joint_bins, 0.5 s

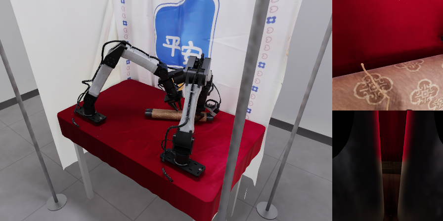R joints 18 122 84 -56 -10 77, 344 -164 16, -12 15 -98, -85 -52 2, 93. L joints -52 123 93 -38 2 -85, 303 -80 61, 21 -31 -93, 50 -78 37, 21. Camera -669 -731 788, 67 51 -54, 61 -80 0

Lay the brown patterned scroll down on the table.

128 127 128 128 128 128 254 128 128 127 129 128 128 59
